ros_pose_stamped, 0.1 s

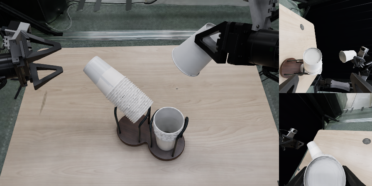R 370 -127 357, 64 63 -43, 41 -76 -50, 59. L 414 208 260, 36 -92 -19, -11 -24 96, 91. Camera 5 -3 718, 56 3 -83, 1 -100 -3
right_pose: {position: {x: 0.3699, y: -0.1275, z: 0.3573}, orientation: {x: -0.843, y: -0.078, z: -0.411, w: 0.337}}
right_gripper: {position: 0.0590}
left_pose: {position: {x: 0.4137, y: 0.2079, z: 0.2602}, orientation: {x: 0.768, y: 0.070, z: 0.176, w: 0.612}}
left_gripper: {position: 0.0911}

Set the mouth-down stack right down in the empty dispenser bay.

right_pose: {position: {x: 0.3485, y: -0.1504, z: 0.3269}, orientation: {x: -0.871, y: -0.268, z: -0.374, w: 0.176}}
right_gripper: {position: 0.0577}
left_pose: {position: {x: 0.4190, y: 0.1888, z: 0.2273}, orientation: {x: 0.808, y: -0.019, z: 0.145, w: 0.571}}
left_gripper: {position: 0.0920}
